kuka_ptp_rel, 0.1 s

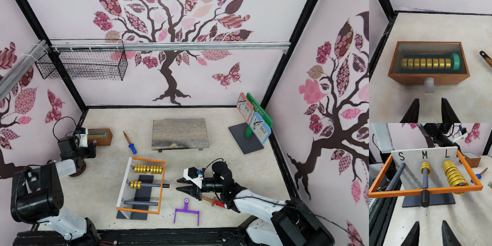R joints 33 69 16 32 -50 -13, 176 -41 140, 10 97 -23, 99 -12 -5, 30. L joints 19 95 42 16 15 10, 417 406 78, 81 1 -59, 3 -100 1, 29. Camera -124 -51 889, 64 -2 -77, -2 -100 0

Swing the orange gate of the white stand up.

R: PTP_REL {A1 0.35, A2 0.80, A3 -0.07, A4 1.03, A5 -0.08, A6 0.16}
R: GRIP(29.7)
L: PTP_REL {A1 0.06, A2 -0.01, A3 -0.12, A4 0.11, A5 0.03, A6 0.02}
L: GRIP(29.5)
